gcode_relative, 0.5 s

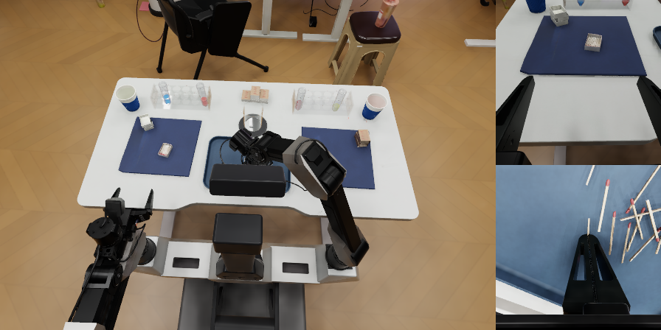R 270 -29 15, 21 12 -97, 48 -87 -1, 1. L 141 326 110, 99 -2 -16, -2 -100 -2, 94. Camera -177 -21 909, 47 1 -88, 2 -100 1

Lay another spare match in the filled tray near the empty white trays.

T1 G91 G1 X-2.5 Y-6.8 Z38.9 A0.1 B0.8 C1.2 S0.0
T2 G91 G1 X41.7 Y-22.5 Z21.5 A-5.1 B18.3 C-3.3 S14.5
